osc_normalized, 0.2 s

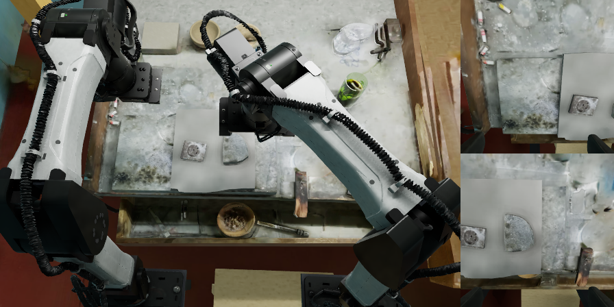R 306 -11 204, 21 0 -98, 2 -100 0, 87. L 362 232 203, 17 -1 -99, -1 -100 1, 86. Camera 20 26 804, 35 2 -94, 3 -100 0

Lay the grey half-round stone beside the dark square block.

[0.001, 0.002, -0.002, 0.001, -0.005, 0.002, -0.86, -0.004, 0.002, 0.011, 0.002, -0.007, 0.000, -0.83]
